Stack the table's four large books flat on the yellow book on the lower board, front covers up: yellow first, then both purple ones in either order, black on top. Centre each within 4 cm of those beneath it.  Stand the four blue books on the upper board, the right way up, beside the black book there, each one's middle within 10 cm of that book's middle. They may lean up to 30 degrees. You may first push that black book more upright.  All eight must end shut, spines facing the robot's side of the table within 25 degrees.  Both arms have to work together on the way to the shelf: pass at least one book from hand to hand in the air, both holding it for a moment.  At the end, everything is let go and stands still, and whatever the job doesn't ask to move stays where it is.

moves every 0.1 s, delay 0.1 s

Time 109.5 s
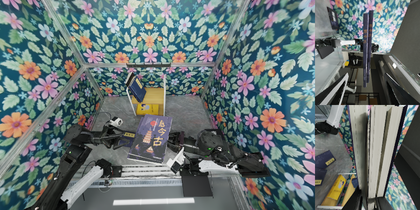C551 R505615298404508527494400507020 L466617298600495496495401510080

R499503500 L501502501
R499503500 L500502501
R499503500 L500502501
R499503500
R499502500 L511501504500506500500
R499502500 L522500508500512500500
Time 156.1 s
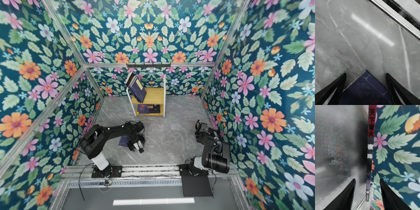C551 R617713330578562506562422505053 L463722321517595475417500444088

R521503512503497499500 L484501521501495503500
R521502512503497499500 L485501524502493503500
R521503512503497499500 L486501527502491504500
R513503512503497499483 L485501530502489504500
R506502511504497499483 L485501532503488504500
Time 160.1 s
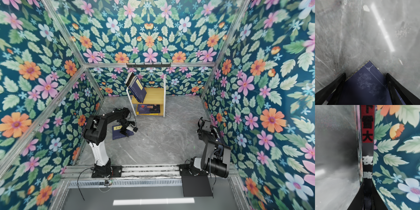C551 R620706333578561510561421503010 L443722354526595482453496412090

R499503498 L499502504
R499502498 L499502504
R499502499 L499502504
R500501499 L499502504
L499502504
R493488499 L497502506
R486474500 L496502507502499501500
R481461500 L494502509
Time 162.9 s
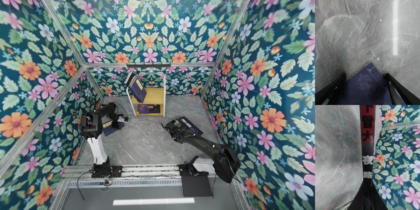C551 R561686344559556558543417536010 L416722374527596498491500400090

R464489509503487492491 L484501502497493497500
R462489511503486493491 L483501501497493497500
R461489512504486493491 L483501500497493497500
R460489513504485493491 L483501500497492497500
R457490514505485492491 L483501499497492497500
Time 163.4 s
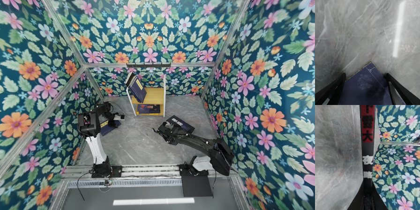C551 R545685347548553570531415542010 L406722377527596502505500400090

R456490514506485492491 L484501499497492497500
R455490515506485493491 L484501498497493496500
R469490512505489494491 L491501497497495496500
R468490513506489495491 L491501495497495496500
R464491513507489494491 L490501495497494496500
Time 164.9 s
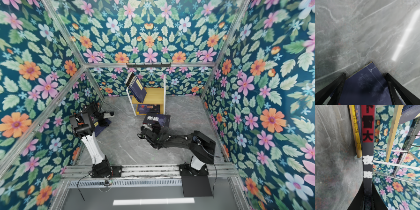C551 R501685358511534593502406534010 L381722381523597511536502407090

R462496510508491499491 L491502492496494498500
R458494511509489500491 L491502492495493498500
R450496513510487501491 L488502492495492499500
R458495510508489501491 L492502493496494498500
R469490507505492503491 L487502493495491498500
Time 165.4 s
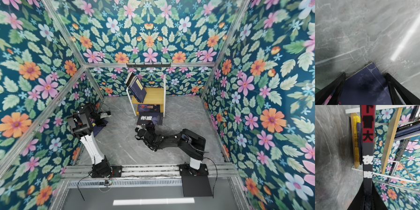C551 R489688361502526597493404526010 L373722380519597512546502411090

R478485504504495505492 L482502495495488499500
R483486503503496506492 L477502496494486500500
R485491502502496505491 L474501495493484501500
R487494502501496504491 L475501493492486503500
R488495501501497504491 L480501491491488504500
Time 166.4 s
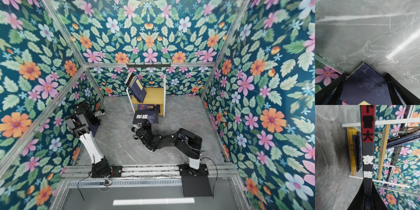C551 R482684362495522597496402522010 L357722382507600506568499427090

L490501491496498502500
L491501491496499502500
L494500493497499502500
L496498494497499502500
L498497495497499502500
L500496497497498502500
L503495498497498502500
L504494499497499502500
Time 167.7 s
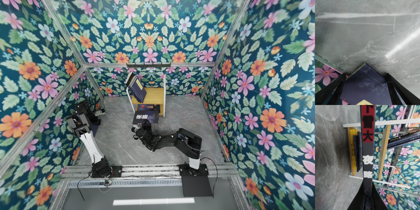C551 R482685362495522597495403522010 L356722382505600503570498429090

L505494498
L504494499
L504494499
L504495499
L504497500
L504497500
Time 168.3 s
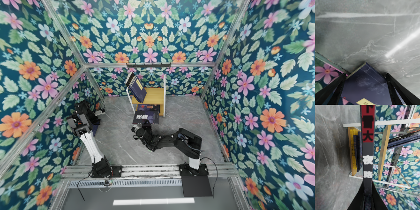C551 R482685362495522597495403522010 L356722382505600502571498429090

L504497500
L504498500
L504499500
L504499500
L504499500
L504499500
L504499500
L504499500
L503499500
L502499499
L501499499
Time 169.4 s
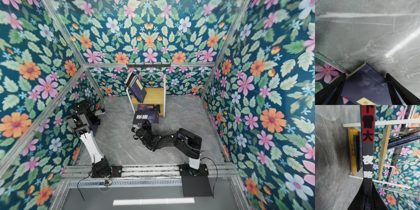C551 R482685362495522597495403522010 L356721382504600502571498429090

hold
hold
hold
hold
hold
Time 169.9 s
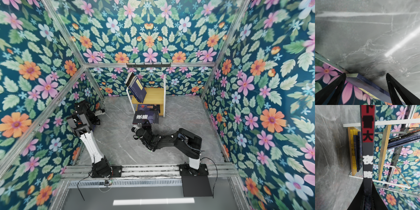C551 R482685362495522597495403522010 L357721381505600501570497429090

hold
R501502514 L502484499501498500500
R501504527 L503469498502496499500
R499506535499500500491 L503458496502494499500
R500508543 L504459494503489499500
R498508544499499500491 L507468490504483499500
R495507539 L508482486503481498500
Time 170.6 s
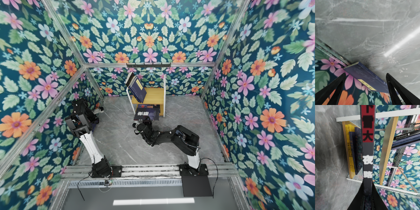C551 R483686373499523597496403523010 L358712380504600502573499432090

R495507539499497501491 L508491483502479497494
R495507541499496501491 L505494487504477497494
R495506538499496501491 L503494490504478498500
R496508540499497500491 L502491491506477498500
R495510541499497500491 L501490492506476499500
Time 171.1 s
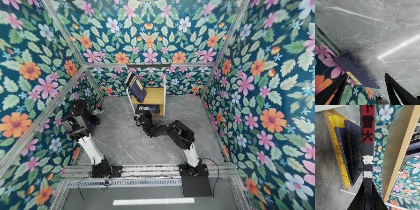C551 R483689389500524597497403524010 L362708372506600503586496449084

R495510538498497500491 L501492492506478498500
R497514530498496499491 L501491492507476498495
R498518522498496498491 L502492491508473497495
R496522518498496498491 L502493489509470496495
R496524517499496499491 L501492492510469496500
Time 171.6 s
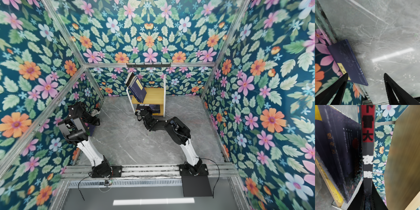C551 R483692401501526597498403526010 L365706366507599508596496473079

R496517515495496500514 L499493495512469496500
R498511512490497500513 L499495498513470495500
R499512509485497499532 L498497499513470495500
R499516506481497499521 L497497501514470495500
R501520501484497498511 L495497503515471495500
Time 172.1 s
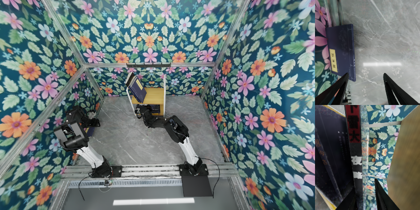C551 R482693407500529596499404529032 L368704360507598518600492503078

R503521498487497497500 L494497505516471494500
R504523484490497497500 L493497507517471494494
R503518474493497497500 L492497508518472494494
R503514464495498498500 L492497508518472495500
R503506459496498499500 L491496509519472495500
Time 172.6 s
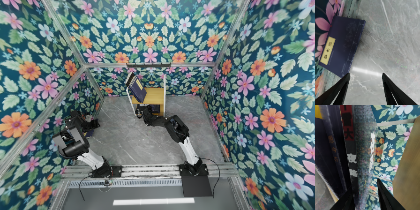C551 R483698405500540592498408540042 L369706356505594534592482536072

R500493456497498499500 L490496510519474495500
R500485456 L489495511518475496500
R503482464 L488494512516479497500
R514483465497503504500 L489494512516480497500
R525491464494506506500 L488494510516479497500
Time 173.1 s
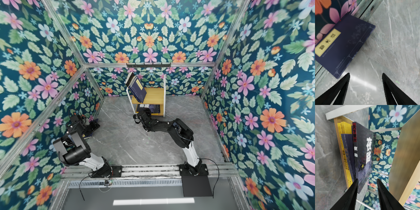C551 R480691391497539592499408539042 L370707356499588548577471557072

R528500468492507505500 L489494508514481498500
R534505471491509509500 L488493508515480498495
R539510473489510512500 L487493508517478498495
R535516477490508509500 L488494508514482499500
R536515478489509511494 L487493507515480498500
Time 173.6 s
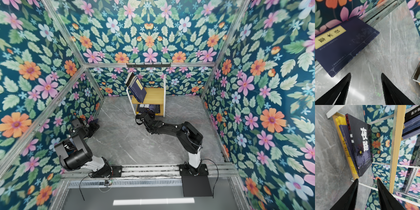C551 R490686381500543590516411543042 L370708355492582557562459567068

R539516478488510514494 L485491508516478499500
R535517481489508511500 L487492507514481500500
R537515479489508513500 L486492507514480500500
R538516477488509515500 L485491508516478499500
R532519479488506511500 L488492507513482500500
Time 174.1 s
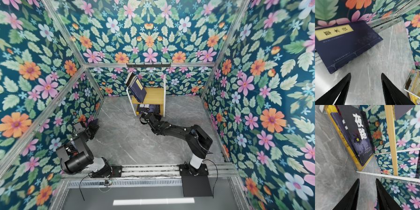C551 R501685376503549587536418545037 L369709355483576563544449574068

R535517478488508513500 L489491507514480500500
R536518475487508515500 L487489508516478500500
R531520477488506511500 L488490506514482501500
R534518476487508513494 L487490505515480500495
R535519475487508515494 L486489506516478500495
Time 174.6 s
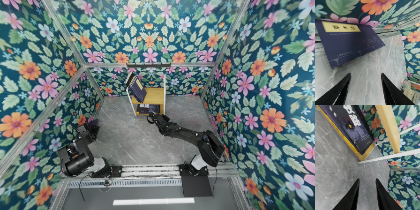C551 R513685371503555583555429545037 L369711354474571565527441576068

R531522476487506512500 L489489506514482500500
R534520474487507513500 L488489505515480500500
R534520473486508515500 L487488504517477500500
R529522476487506511500 L488489503515481500500
R531521474486507513495 L488489502515479500500
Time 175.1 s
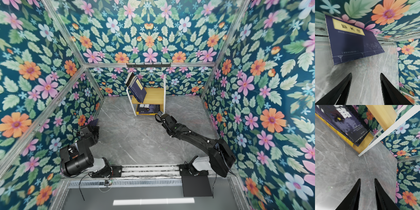C551 R526684365501561579574446540032 L369712354462565566508431572063

R532523472485507515495 L486488502517477499500
R528524474486505512500 L489490503514481500500
R529522472486506514500 L489493501515479499500
R529523470485506516500 L488494500515476498500
R523524472486504513500 L490496499513480499500
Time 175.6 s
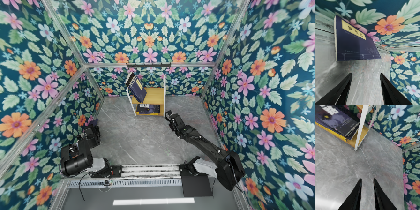C551 R537684361499565576586462534027 L367710354452559565494424565063

R524523472486505513495 L489495498513479499495
R520524472485503514495 L488495497514479499495
R521525472485503514500 L490496497513480498500
R519524473486503513500 L491497496512481499500
R511523474487501511500 L491496497511483499500
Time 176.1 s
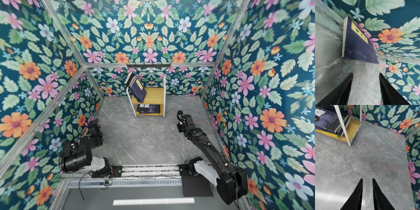C551 R551684355496570571595481523023 L367711354441554560477418552059

R507524476487500510500 L492497497510485500500
R505523478488499509500 L492497497508487500500
R504522480489499508500 L493497497507489500500
R503522481489498507500 L493497497507490500500
R502521481490498507500 L494498498506491501500
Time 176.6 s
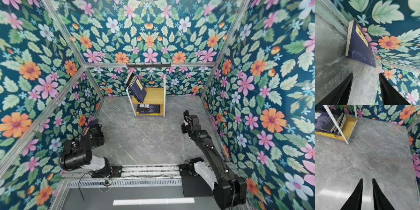C551 R556684352493573568598492518023 L366711353435551556470415543059

R500521482490498506500 L495499499506492501500
R498520483491497505500 L495500498509486499500
R495519485492496504500 L494500496512480498500
R495519486492496503500 L494498497511482499500
R495519487492496503500 L492495498509486500500
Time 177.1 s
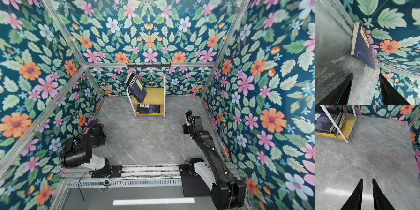C551 R557685351491574567598496517023 L366712352430551551463414535059

R496519487492497502500 L491492500507491502500
R497516489493497501500 L492493501505493502500
R497510493496498501500 L494494502504495502500
R499504497 L494494502504496502500
L495495502503497502500
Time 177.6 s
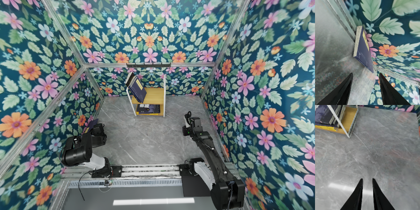C551 R556689347488578562598500520023 L365712351427549547460413528059

L497497502503498501500
L498497502
L499498502
hold
hold
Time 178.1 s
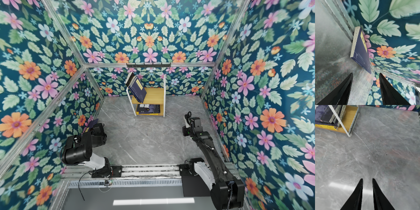C551 R556690347487578561598500520023 L364711352425547547461412525059

hold
hold
L496509501501499498500
L491516503504498497500
L487516507505498496495
L483508510506498497495
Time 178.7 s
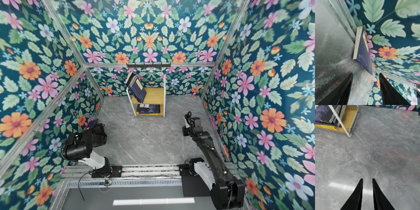C551 R556690347487578561598500520023 L363714352425548545459412525058

L482499516508499498495
L483499516507500498500
L483503514505500497495
L483504513505500497500
L483504513504500496500
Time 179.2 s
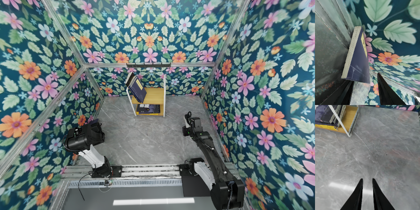C551 R556690347487578561598500520023 L355716356424546545457412517050

L484505513504501496500
L491507508503501497481
L499510503502502498481
L504511500501502498473
L505510499502502499482
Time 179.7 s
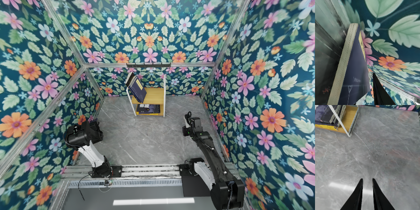C551 R556690347487578561598500520023 L351718360424547546454412514027

L505507498501502499488
L505504498
L503501498500502499495
L503500498
L502498498
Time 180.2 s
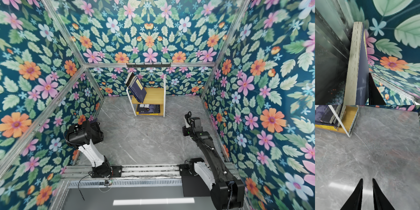C551 R556690347487578561598500520023 L351720360425547547453413512012

L500495498
L499494498499501502490
L499493498499501502490
L505482497495503505491
L511471497491505507492
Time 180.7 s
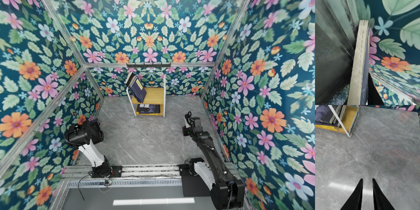C551 R556690347487578561598500520023 L352721360426548548450414509009

L516461497489506509493
L517459495487507511495
L512476493489504507495
L506492492490502504495
L501501493492500502495
